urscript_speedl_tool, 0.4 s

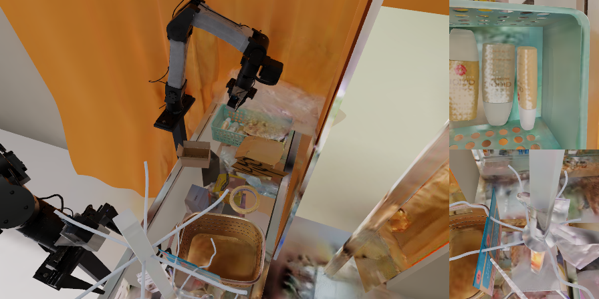R -191 509 170, 78 55 -28, -35 1 -94, 95. L 36 708 795, -30 95 -13, -90 -24 37, 17. Camera 820, 0 77 64, 100 0 0

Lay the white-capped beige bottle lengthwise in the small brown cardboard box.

speedl(in_tool([0.000, 0.000, 0.000, 0.00, 0.00, 0.00]), a=5) # right
rq_move(0) # right
speedl(in_tool([0.019, 0.018, 0.101, -0.07, 0.31, -0.05]), a=5) # left
rq_move(174) # left
